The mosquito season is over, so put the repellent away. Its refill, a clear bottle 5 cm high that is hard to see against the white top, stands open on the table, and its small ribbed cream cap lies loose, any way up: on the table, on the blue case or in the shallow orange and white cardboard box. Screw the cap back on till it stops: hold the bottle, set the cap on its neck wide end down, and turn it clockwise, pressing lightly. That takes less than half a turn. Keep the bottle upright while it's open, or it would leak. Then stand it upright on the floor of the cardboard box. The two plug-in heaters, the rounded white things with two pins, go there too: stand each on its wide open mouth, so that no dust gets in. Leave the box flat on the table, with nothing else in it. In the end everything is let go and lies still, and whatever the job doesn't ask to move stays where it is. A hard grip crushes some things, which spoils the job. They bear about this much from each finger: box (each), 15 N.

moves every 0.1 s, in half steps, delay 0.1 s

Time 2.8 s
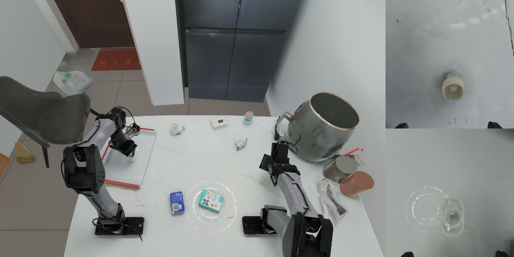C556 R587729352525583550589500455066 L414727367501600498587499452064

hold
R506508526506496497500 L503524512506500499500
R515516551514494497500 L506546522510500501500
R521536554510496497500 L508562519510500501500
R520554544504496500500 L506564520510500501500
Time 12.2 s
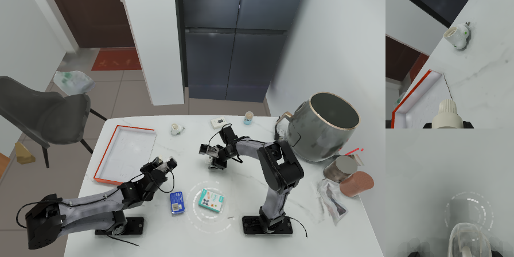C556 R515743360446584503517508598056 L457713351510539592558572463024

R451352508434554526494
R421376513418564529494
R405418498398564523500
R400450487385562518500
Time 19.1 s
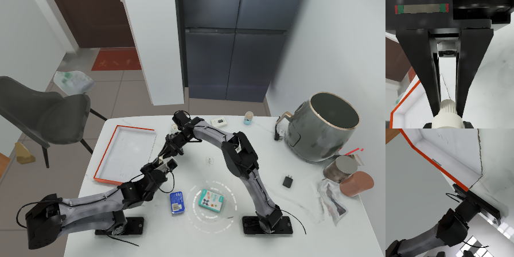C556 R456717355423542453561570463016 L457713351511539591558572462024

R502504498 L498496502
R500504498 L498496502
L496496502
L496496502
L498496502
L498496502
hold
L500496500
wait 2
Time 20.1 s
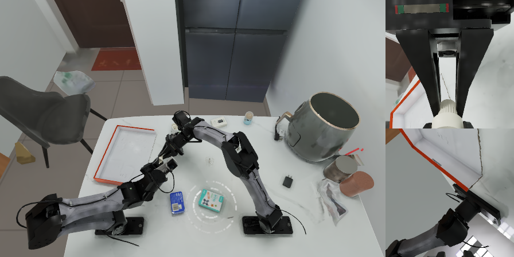C556 R456717355422542453561570463016 L457713351511540591558572462024

L498496502
L498496502
L498496502
hold
hold
L500496500502500500522
L500498500502500500522
L500498500502500500519
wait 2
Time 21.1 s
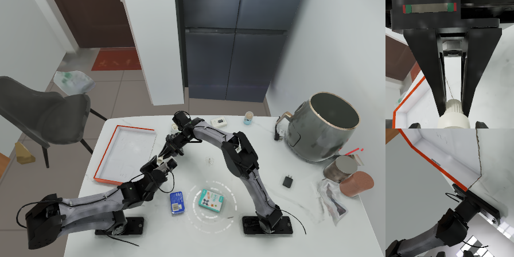C556 R457717355423542453561570463016 L457713351509539592558573463045

hold
R531484489502496502490 L503506464490512505500
R562468478504492504490 L502512428481520510500
R597440463519484514490 L516502432478546500521
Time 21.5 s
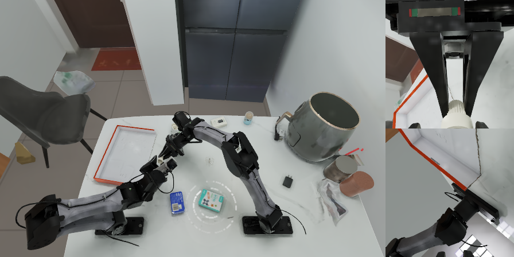C556 R457717355423542453561570463016 L457712351510538592558573463045

R620410467539480529490 L522494458477566490521
R605408459565470551490 L519496492478570482511
R579422445582458565490 L528516500477576484500
R556452431588450569490 L542532494477584486500
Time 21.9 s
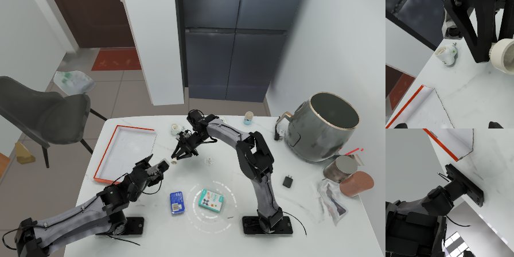C556 R474708349422540452553583482016 L455706347534540585557564448065

R544470428591446570490 L553528489476592482500
R544476428591446570490 L561522491476600474500
R544470426591446570490 L564514492475606466500
R546466426593446572490 L587506508470606454500
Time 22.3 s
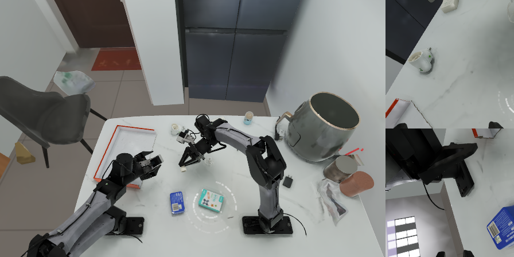C556 R482705339423536447523593529016 L454714353557550566543550425065

R545464424593446574490 L607490525467604445500
R545468422593444574490 L633500530467588449500
R543470422593444574490 L643516530466568457500
R541472422593444574490 L650528513467556465500
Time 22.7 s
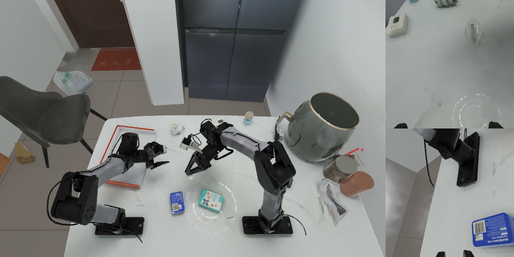C556 R488702329425534443481571568016 L467721362583548527517524404065

R541474422593444574490 L653540503461552471500
R538476428582450565490 L634540498462544475500
R535478437571454556490 L618538498462538479500
R528484449550468538490 L588532492467530485500
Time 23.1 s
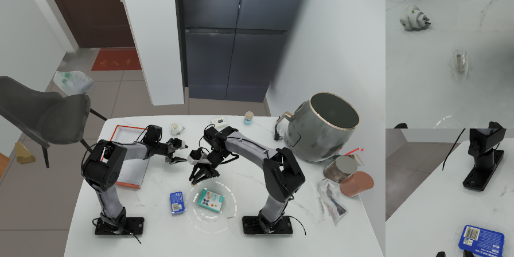C556 R494699319428534439444524579016 L489730367591542501496510401065

R525490460532478521490 L567528488471526489500
R519496470517488509490 L538518481477520490500
R514496481508492501490 L520512474477514492500
R513500485504494496490 L509512469477512494500
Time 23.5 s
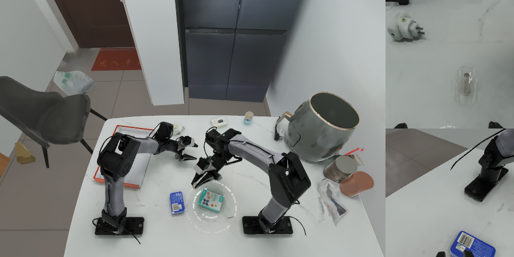C556 R496697315429534438434501575016 L499733370592538493489506401065

R511500485501496494490 L509510469480512496500
R509500487499498492490 L507512469480512496500
R509500487499498492490 L507512469480512496500
R509500489499498492490 L508512471482510496500
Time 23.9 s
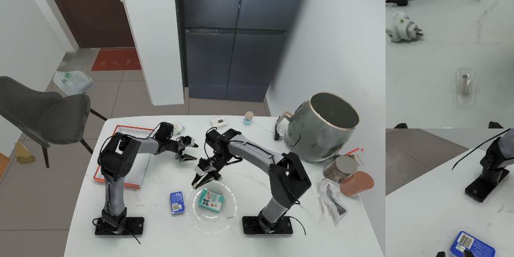C556 R496697314430534437433499574016 L499733370592538492489505401065

R507500491 L504508478486508497500
R504500496 L501502486490506499500
L499500492494502499500
hold
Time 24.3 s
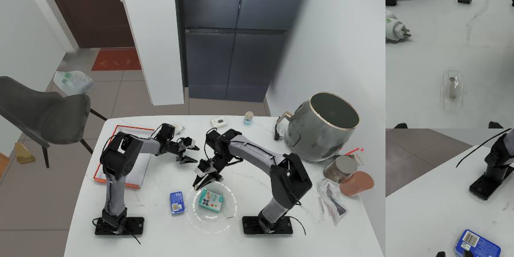C556 R497697313432536437432501574016 L500734366592535485484498401065

hold
L498504500
L498504500
L498504500
L498504500
hold
L498504500
L498504500
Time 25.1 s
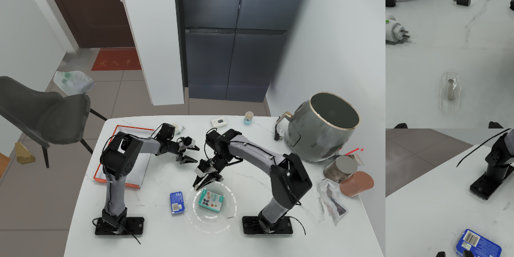C556 R497697313432537437432502574016 L500733366593534484484497401065

L498504500
hold
hold
hold
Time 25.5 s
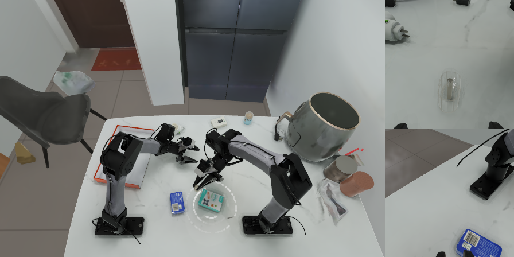C556 R497697313432537437432502574016 L500734366593534484484497401066

hold
L518512498500508502500
L538522497500516502500
L558526499502518500500
L568520498504516498500
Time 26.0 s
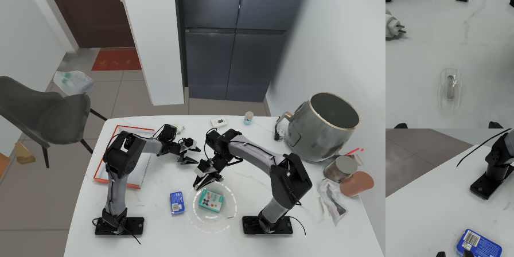C556 R497697313432537437432502574016 L503737366592535481481496402066

L558514495506512497500
L550510500506506495500
L540506502506502497500
L536506503506502497500
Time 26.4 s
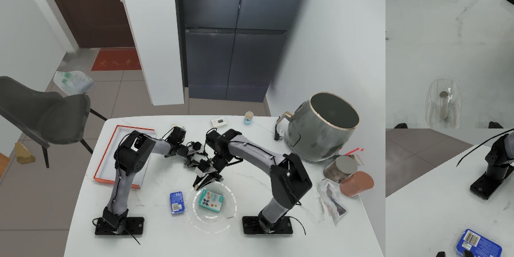C556 R497697313432537437432502574016 L510743363590535475475495403066

L527498508506500497500
L521492512506500497500
L511490515
L507488515
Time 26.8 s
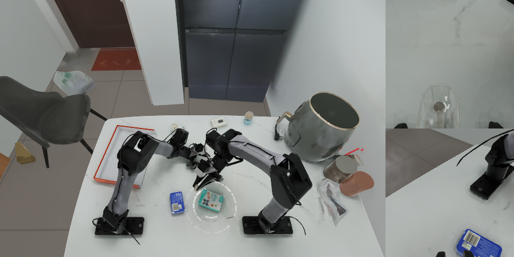C556 R497697313432537437432502574016 L513744362590535474474495404066

L507488515
L507488515
L507488515
L507488515
L507490513
L505492512
L503498506
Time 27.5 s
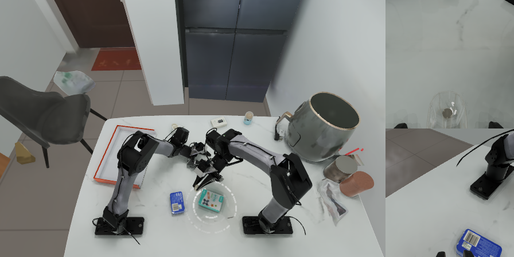C556 R497697313432537437432502574016 L514743363590534474474497404066

hold
hold
hold
L500500500502500500460
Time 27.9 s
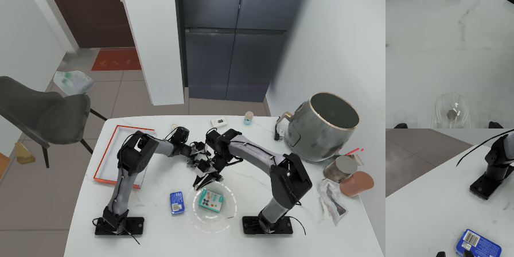C556 R497697313432537437432502574016 L514743364590535475474497403066

L500500500502500500460
L500500500502500500460
L500500500502500500473
L500500500502500500474
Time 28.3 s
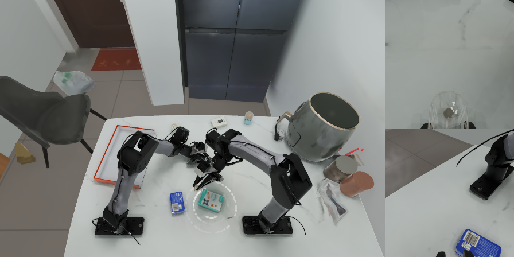C556 R497697313432537437432502574016 L514743364590535475474497403027

L500500500502500500475
L500500500500500500475
L491476487496504502490
L482454476492506505490
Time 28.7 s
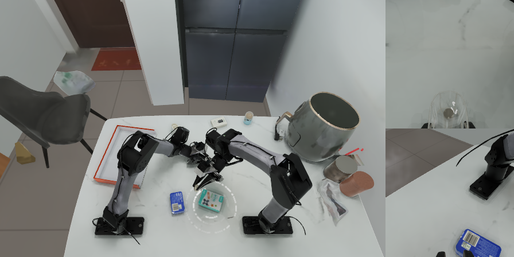C556 R497697313432537437432502574016 L514743364590535475474497403026

L452430452494514503490
L426408432498522498490
L404398418501526494490
L390402413499528490490
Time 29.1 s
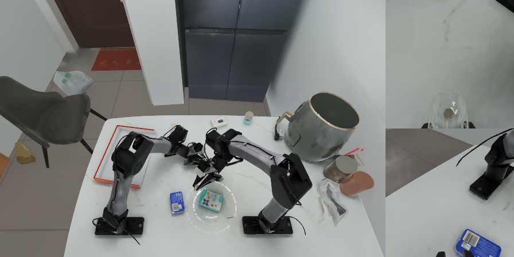C556 R497697313432537437432502574016 L508737358587539469469496405026

L385414404495528490490
L386422396489530493490
L403424382489532491490
L423418376489534489490
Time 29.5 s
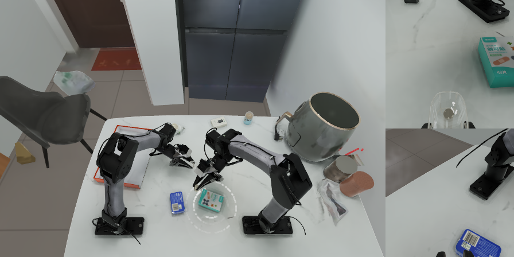C556 R497697313432537437432502574016 L492729349582540460457499410026

L465424375493536489490
L497438376493534489490
L522450382491528493490
L534458385488522497490
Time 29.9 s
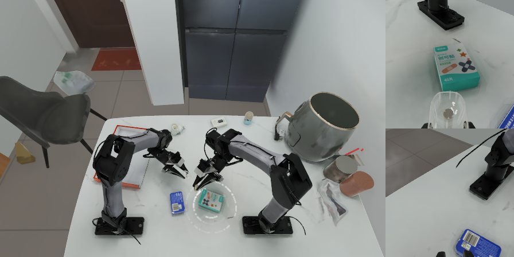C556 R497697313432537437432502574016 L488723334575538446441501419026

L528456409488512497490
L524452436492504495490
L515456465492496495490
L508464479490494495490
